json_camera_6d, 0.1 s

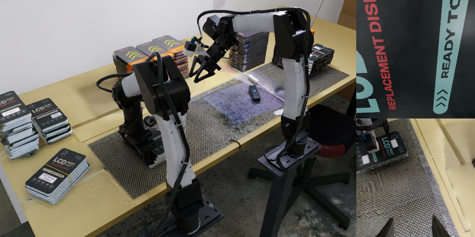R 59 -151 1248, -66 72 23, -33 -55 77, 41. L -134 104 1152, 4 79 61, 65 44 -61, 85. Camera 816, -1 -79 -61
{"right": {"position": [0.059, -0.151, 1.248], "rotation": [-0.678, -0.428, -0.597, -0.333, -0.545, 0.769], "gripper": 0.041}, "left": {"position": [-0.134, 0.104, 1.152], "rotation": [0.755, -0.427, 0.498, 0.655, 0.444, -0.612], "gripper": 0.085}}

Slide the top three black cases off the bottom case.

{"right": {"position": [0.098, -0.173, 1.273], "rotation": [-0.775, -0.459, -0.434, -0.141, -0.543, 0.827], "gripper": 0.053}, "left": {"position": [-0.107, 0.083, 1.177], "rotation": [0.739, -0.447, 0.504, 0.672, 0.437, -0.598], "gripper": 0.085}}
